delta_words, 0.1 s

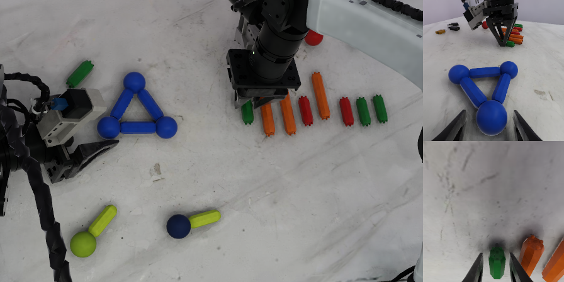R 262 713 371, 3 99 -15, 99 -2 12, 29. L 41 708 298, 87 25 43, 45 -2 -89, 53. Camera 728, 25 89 37, 96 -27 0

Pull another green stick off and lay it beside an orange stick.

R open 1 L right 2 up 5 tipaway 1 cw 1 tipright 1 open 2
